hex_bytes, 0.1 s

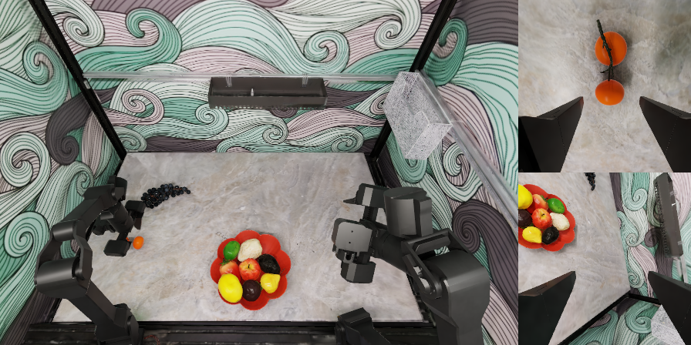R 184 513 293, -30 65 70, 19 -68 71, 86. L -420 833 421, 0 100 0, 8 0 100, 68. Camera 894, 0 76 65, 100 0 0

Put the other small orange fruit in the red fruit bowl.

80080080080080080001880380085080080080032C
